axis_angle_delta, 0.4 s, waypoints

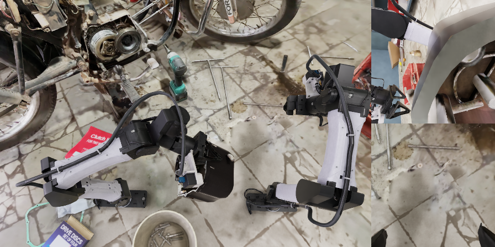R 274 -353 318, 49 0 -87, -1 -100 -1, 92. L 58 -45 363, -22 -88 -41, -13 44 -89, 5. Camera -160 38 960, 49 2 -87, 3 -100 0

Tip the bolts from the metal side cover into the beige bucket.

right position: 0.0 0.0 0.0
left position: -1.7 -1.5 -0.8; rotation: 0.73 -0.29 -0.62 12.9; gripper: 0.0
